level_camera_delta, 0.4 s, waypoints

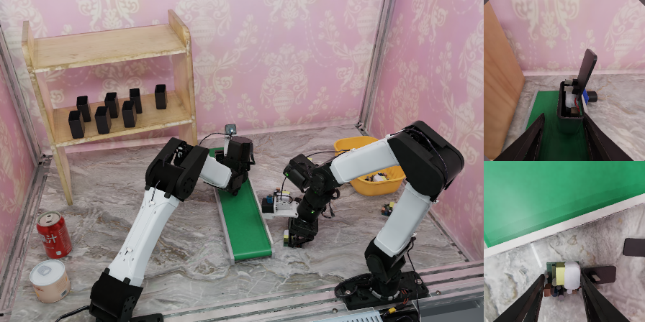R 137 832 829, -32 94 8, 13 -4 99, 54. L -37 787 1148, -15 26 96, 99 -1 15, 56. Camera 852, 0 58 81, 100 0 0

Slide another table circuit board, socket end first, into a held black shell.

R500500500500500500486 L500500500500500500501
